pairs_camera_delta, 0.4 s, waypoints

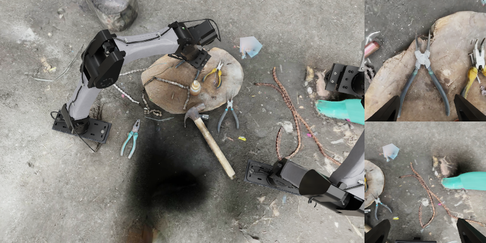R 443 -112 706, 10 -23 97, 97 22 -5, 92. L 49 -242 1003, 20 0 98, 80 57 -16, 74. Camera 979, 0 -22 -98

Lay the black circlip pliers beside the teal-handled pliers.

R: position x=+0 y=+0 z=+0 | L: position x=+1 y=-12 z=+6 rotation rx=+2.7 ry=-0.5 rz=+0.1 grip=+1
